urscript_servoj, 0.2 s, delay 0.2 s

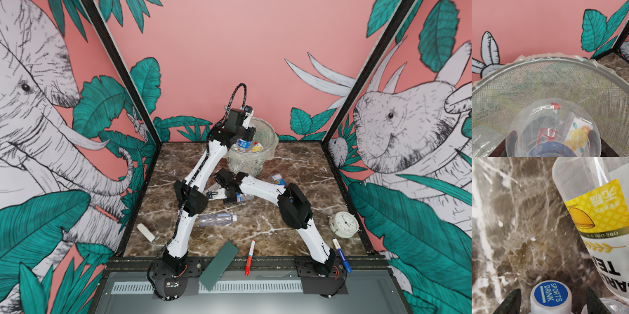R joints 53 132 107 -47 -2 -48, 314 109 33, 16 26 -95, 97 16 20, 56. L joints -34 131 147 -47 0 0, 538 -5 318, 74 -44 -51, -51 -86 1, 61. Camera -101 61 890, 63 -1 -78, -1 -100 0
servoj([0.9231, 2.2958, 1.8637, -0.8228, -0.0272, -0.8452]) # right
rq_move(99) # right
servoj([-0.5978, 2.2842, 2.5733, -0.8200, 0.0075, 0.0038]) # left
rq_move(84) # left

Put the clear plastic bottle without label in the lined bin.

servoj([0.9261, 2.3050, 1.8596, -0.8141, -0.0252, -0.8409]) # right
rq_move(100) # right
rq_move(98) # left
